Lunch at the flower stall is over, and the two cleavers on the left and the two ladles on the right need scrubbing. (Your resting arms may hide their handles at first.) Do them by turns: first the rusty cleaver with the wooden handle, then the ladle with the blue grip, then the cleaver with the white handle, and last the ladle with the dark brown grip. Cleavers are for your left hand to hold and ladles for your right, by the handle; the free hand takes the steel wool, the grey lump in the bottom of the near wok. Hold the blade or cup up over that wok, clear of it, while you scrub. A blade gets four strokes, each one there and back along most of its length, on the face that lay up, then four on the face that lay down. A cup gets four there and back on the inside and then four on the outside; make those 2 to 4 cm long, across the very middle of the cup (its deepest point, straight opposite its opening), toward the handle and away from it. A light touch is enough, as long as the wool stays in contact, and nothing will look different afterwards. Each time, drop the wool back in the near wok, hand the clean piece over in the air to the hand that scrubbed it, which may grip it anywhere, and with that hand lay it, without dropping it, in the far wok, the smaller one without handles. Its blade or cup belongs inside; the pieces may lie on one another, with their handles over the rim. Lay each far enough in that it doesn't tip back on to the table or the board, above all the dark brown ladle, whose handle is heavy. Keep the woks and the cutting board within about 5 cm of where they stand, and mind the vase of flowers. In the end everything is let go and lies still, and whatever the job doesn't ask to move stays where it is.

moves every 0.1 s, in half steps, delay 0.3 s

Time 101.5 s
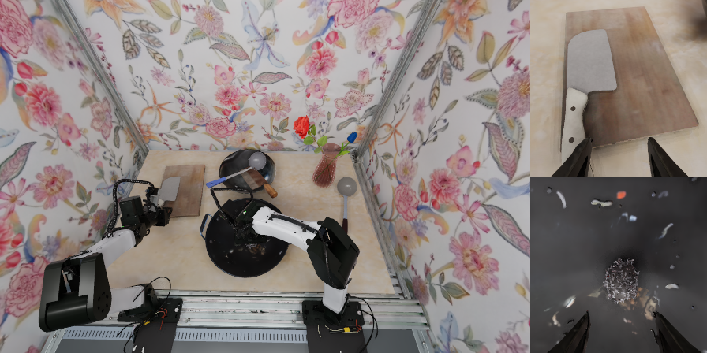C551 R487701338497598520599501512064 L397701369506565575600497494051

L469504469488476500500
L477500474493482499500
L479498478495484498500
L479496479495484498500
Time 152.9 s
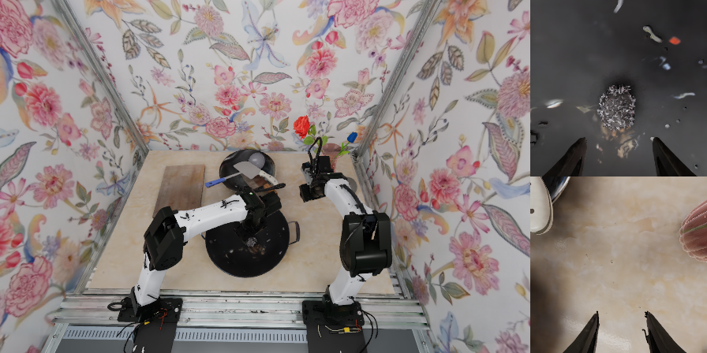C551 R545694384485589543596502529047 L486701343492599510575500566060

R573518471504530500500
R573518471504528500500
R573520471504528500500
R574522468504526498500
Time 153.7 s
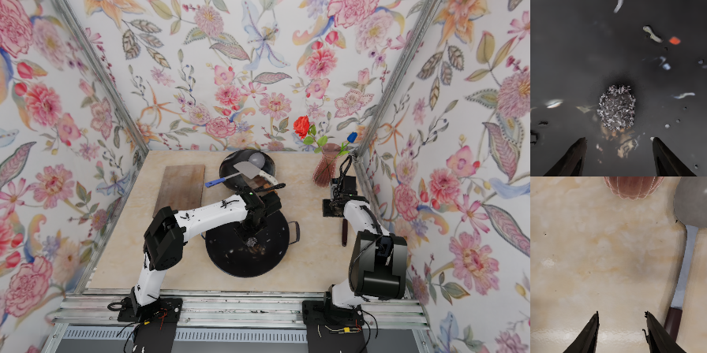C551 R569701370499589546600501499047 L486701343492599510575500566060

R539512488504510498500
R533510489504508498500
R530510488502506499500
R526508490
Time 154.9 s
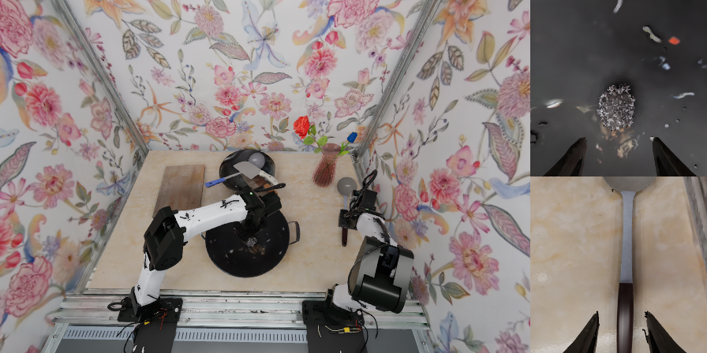C551 R585705361509588546598500479047 L486701343492599510575499566060

R499504503
R499504503
R498504501
R498504501
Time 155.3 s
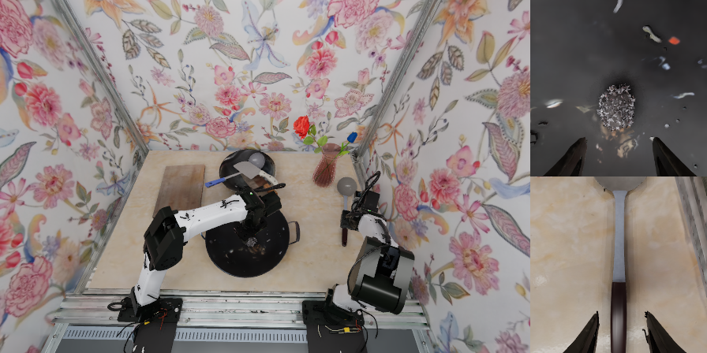C551 R587706360511588546598500478047 L486701343492599510575499566060

R496504502
R496504502
R499502503
hold
hold
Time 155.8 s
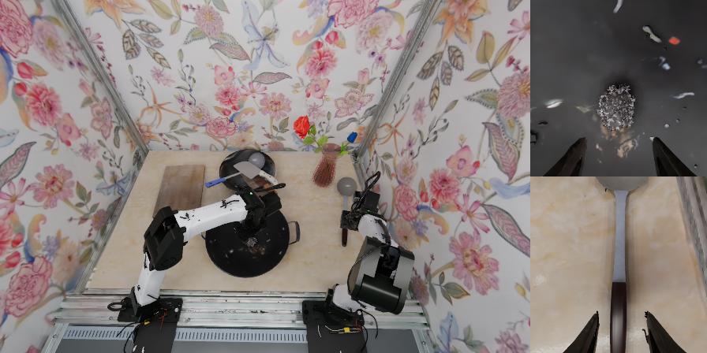C551 R587706360510588547598500479047 L486701343492599510575499566060

hold
hold
R501524511498504501500 L496510502500512500500
R501544522498506501500 L494518501500524500500
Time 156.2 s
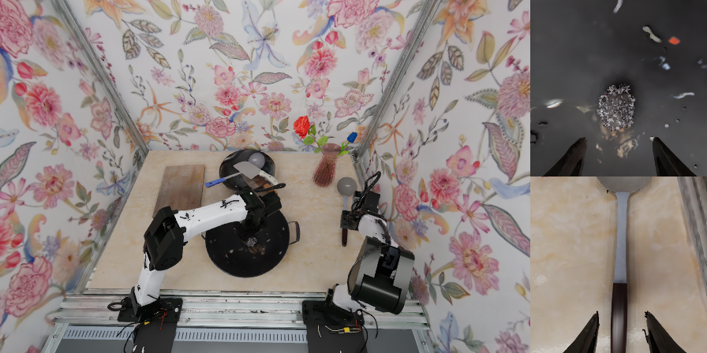C551 R587706361510588547598500480047 L486701343492599510575499566060

R504558528498506501500 L492534502501534502500
R505558529500506500500 L488542500501540502500
R507538528504506498500 L492550507502532499500
R507526528504506495500 L495554512503520496500
R505516522503504496500 L501548513503512496500
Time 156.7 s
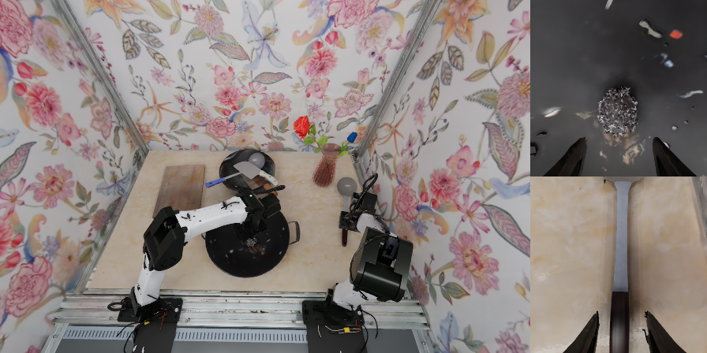C551 R587713363508589545598501479047 L485705342492599510582501558060

R504512516 L500542516503506496500
R503508510 L498530513
R503504505 L493526508
R502504504 L489524506
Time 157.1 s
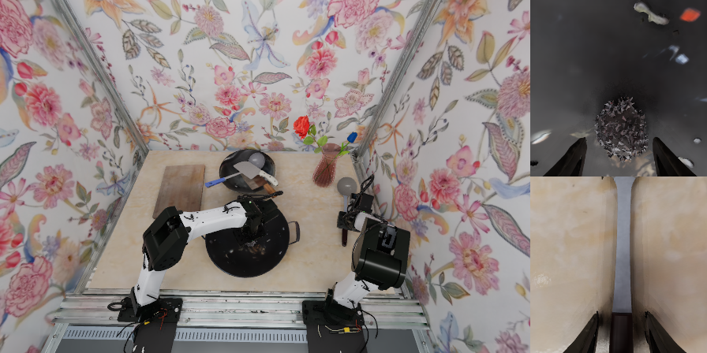C551 R588717366509588546598501479047 L485712343494599512588499548060

R501504502 L488522502
R501504502 L485522502
R501504502 L485522502
R500504500498504501460 L487520501497498504460
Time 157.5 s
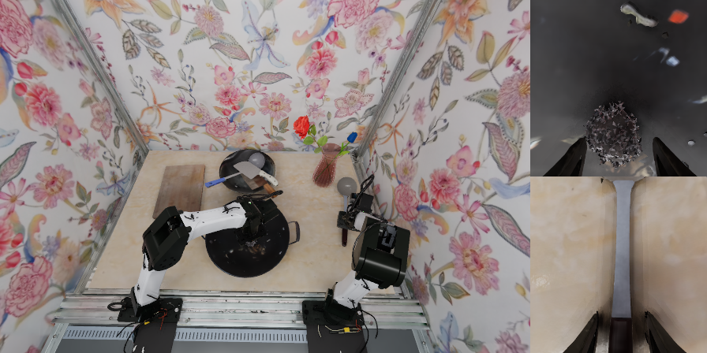C551 R588717367509588547598501479047 L486712343496599512588498547060

R499504498498502501460 L493516499497500504460
R497506495498502501475 L496512497499500503460
R499504494498500501482 L496512497499500503468
R499504494498500501481 L496512497499500503468
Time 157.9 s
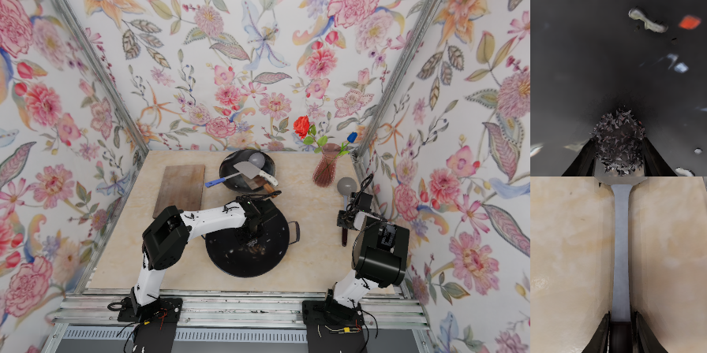C551 R588717368510588547597501477020 L484714344495599512588499548033

R499504494498500501481 L496510497499500503468
R499492498 L496498497
R501478502502500499490 L496488497
R502454504 L496464497
R502428508505500497490 L499442498
R496412489511502494490 L500424500501498497490
R489404472517504489490 L505410502505496493490
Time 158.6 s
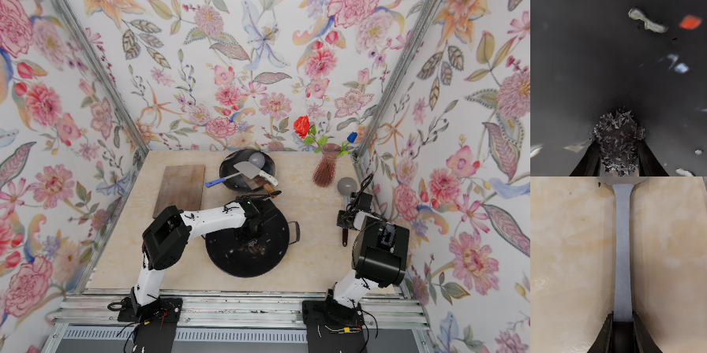C551 R588717368510588547597501477020 L484714344495599512588499548033

R479408457520500482490 L504406500508494486490
R469428444518496479490 L506400499510492481490
R459446443512488475490 L511390499515488473490
R455452447510482472490 L512388498515486469490
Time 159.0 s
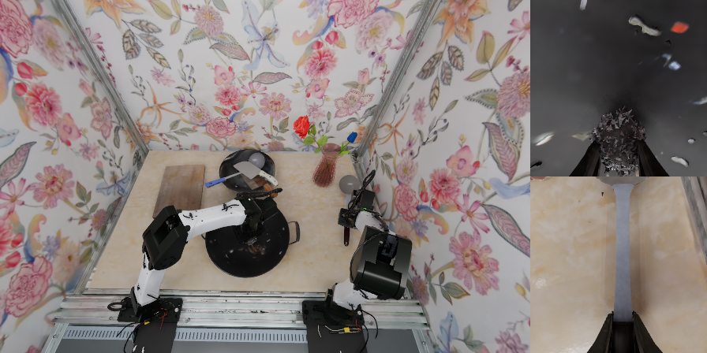C551 R586706363514586549597498476020 L484709343493599511588501548033

R451452456508472466490 L512396498517484468490
R447452458507466462490 L513406495516484466490
R444452465506462460490 L513414495517484465490
R445450466506460460490 L519414497518484463490
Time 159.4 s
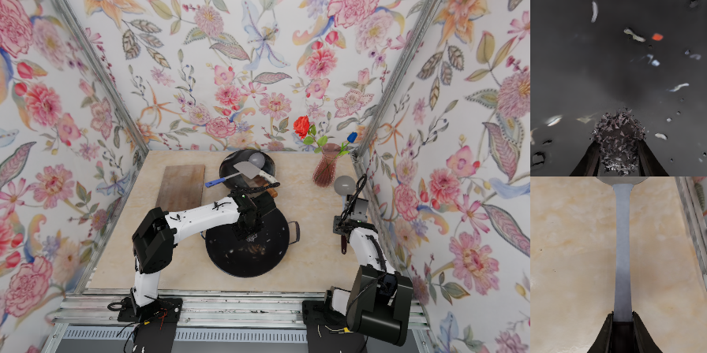C551 R578701354518584552598490482020 L484700344500599515586492551033

R446452468506460460490 L522412499521482459490
R446452468506462460490 L526410502521482456490
R445452471507462462490 L526412502521482456490
R448452472508462461490 L527412503521484456490
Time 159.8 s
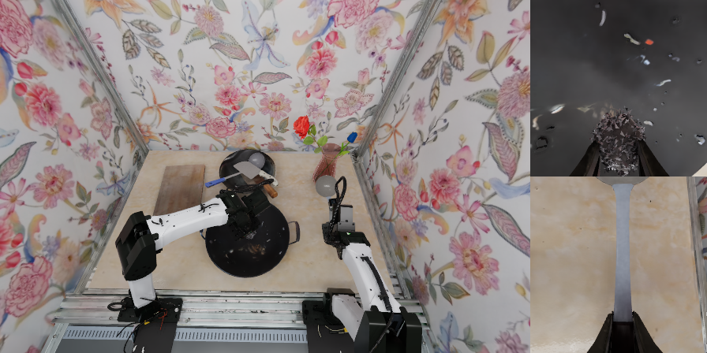C551 R566696348519580557597474504020 L484694343508597521581481556033

R450446475512462464490 L528414505523484455490
R447440479513462465490 L526416506523482455490
R443436484517462468490 L524418510523482455490
R440434487519462471490 L524418514524482457490
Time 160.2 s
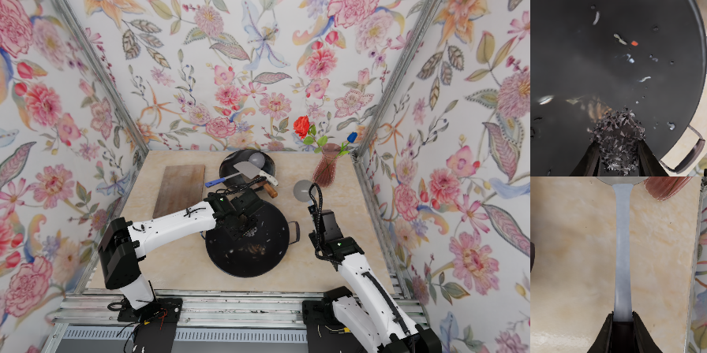C551 R554692342517577561587459528020 L484688342520594528573467560033

R439442488520462475490 L521420518524484457490
R441452489518464479490 L521424521523484460490
R461458496517476486490 L519428517520488466490
R465466503518480492490 L516432521519490469490
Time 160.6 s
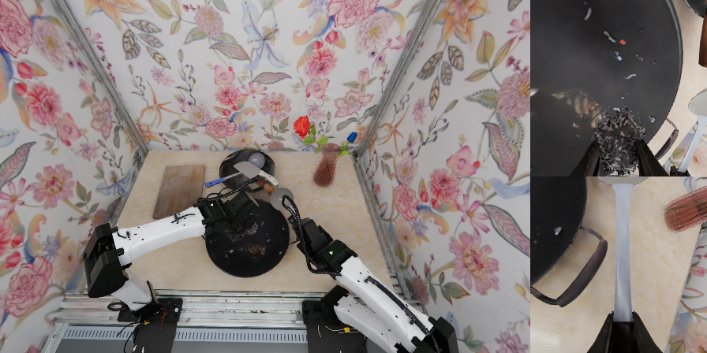C551 R542688337512574566569446548020 L485685343529589536563454562033

R466474505518482495490 L513436520518492470490
R460478506519480497490 L510438518519492471490
R463482507518482499490 L511436519517492472490
R473486508517484502490 L510436522517492472490
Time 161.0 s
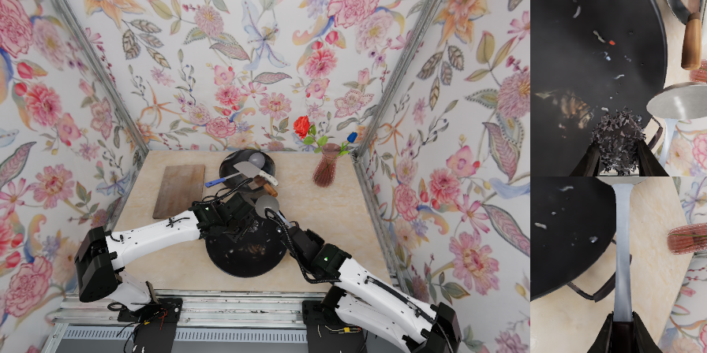C551 R534686334506571570555439557020 L486684344535584541556446563033

R477488508516486505490 L509440525516492475490
R479488507517486506490 L505444522514492476490
R477486508516486509490 L505442522515494478490
R477482508517486511490 L505444522515494478490
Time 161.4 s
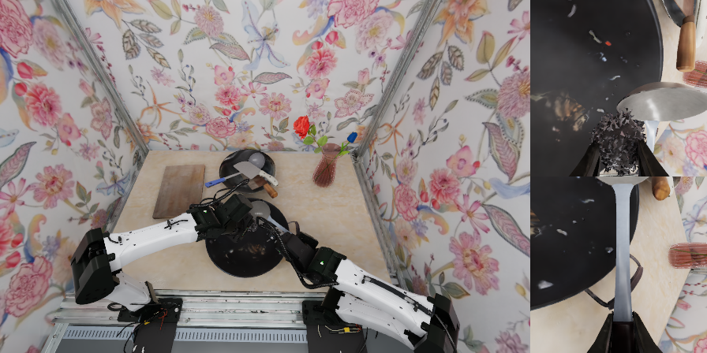C551 R529687333501570572546436562020 L486684345538582544553442562033

R474482507518486513490 L507442521515496478490
R476482506516488512490 L508440518513496479490
R480480509513492511490 L510436515513498479490
R483474511513496511490 L510436510512498480490
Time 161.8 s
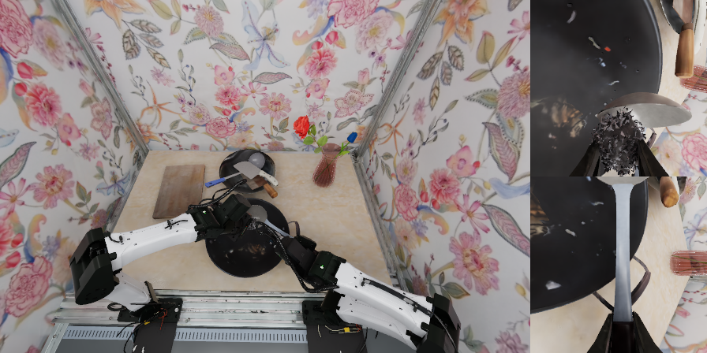C551 R528690332497568573542434563020 L485686347538581545550441563033

R485474510511496512490 L511438508512498480490
R487476509510496510490 L510438506512498480490
R489476509510498510490 L510438506511498483490
R490480508508498510490 L510444506509500484490
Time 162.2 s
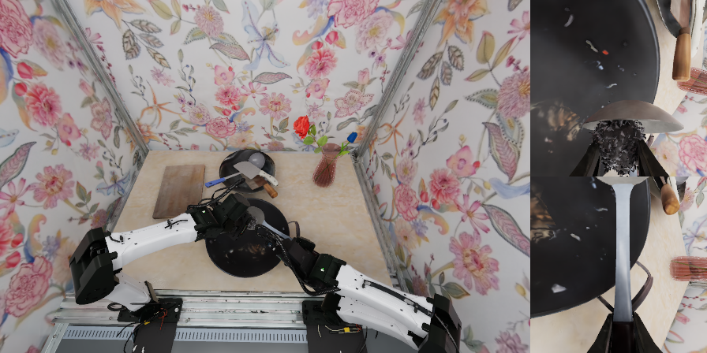C551 R526690332494567574540434563020 L485686348539580546549440563033

R494488506505500504490 L508464507506500490490
R496494502 L508480507503500494490
L507486505
L506488503
